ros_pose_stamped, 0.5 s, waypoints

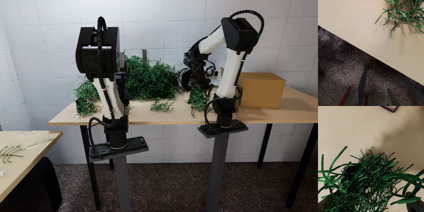R 259 -272 155, 19 -35 -91, -97 -18 -14, 89. L 213 205 135, 38 8 -92, 21 -98 0, 36. Camera -587 265 471, 88 -29 -38, -32 -95 -1
right_pose: {position: {x: 0.2585, y: -0.2716, z: 0.1552}, orientation: {x: 0.744, y: -0.636, z: 0.193, w: 0.073}}
right_gripper: {position: 0.0887}
left_pose: {position: {x: 0.2126, y: 0.2055, z: 0.1351}, orientation: {x: -0.975, y: -0.102, z: -0.196, w: 0.019}}
left_gripper: {position: 0.0356}

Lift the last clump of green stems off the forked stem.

right_pose: {position: {x: 0.2595, y: -0.2715, z: 0.1634}, orientation: {x: 0.744, y: -0.635, z: 0.195, w: 0.071}}
right_gripper: {position: 0.0679}
left_pose: {position: {x: 0.2133, y: 0.0615, z: 0.1439}, orientation: {x: -0.978, y: -0.004, z: -0.209, w: 0.001}}
left_gripper: {position: 0.0403}
